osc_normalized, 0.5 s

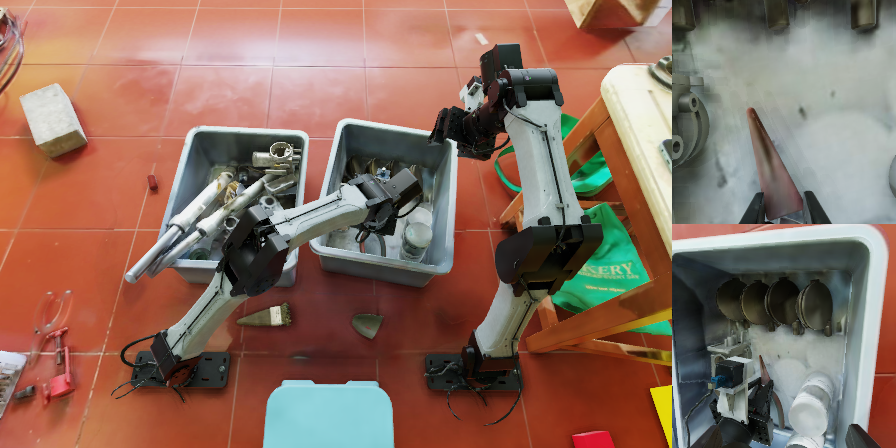R 407 -240 260, 30 29 -91, -14 -93 -34, 71. L 342 -107 41, 33 -7 -94, -22 -97 0, 23. Camera -121 -12 903, 47 0 -88, 1 -100 1

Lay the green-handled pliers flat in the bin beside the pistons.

[0.000, 0.000, 0.000, 0.000, 0.000, 0.000, -0.52, -0.002, -0.004, -0.092, -0.004, -0.002, 0.000, 1.00]
